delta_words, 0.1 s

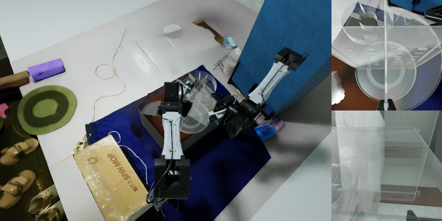R 242 788 553, -70 9 71, -8 -100 5, 46. L 93 739 487, 42 70 58, 81 0 -59, 4. Camera 1023, 0 86 52, 100 0 0

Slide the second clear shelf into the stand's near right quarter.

R right 2 down 7 near 1 tipnear 1 ccw 1 tipright 1 open 1 L left 2 down 4 near 2 tipnear 1 ccw 1 tipleft 1 close 4
